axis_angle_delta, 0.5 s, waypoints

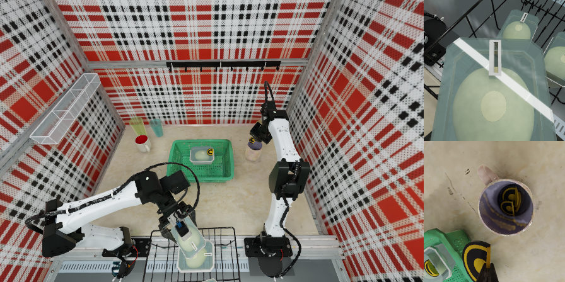R 453 -298 199, 35 10 -93, -57 -77 -29, 2. L 18 29 202, -53 -45 -72, -62 78 -2, 80. Camera -123 -72 866, 65 1 -76, 0 -100 -1

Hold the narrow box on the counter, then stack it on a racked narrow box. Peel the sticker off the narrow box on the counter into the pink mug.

right position: 3.2 -2.4 -3.2; rotation: -0.21 0.72 -0.66 3.4; gripper: 0.0
left position: -15.4 2.3 -3.1; rotation: -0.04 0.02 -1.00 28.6; gripper: 6.9
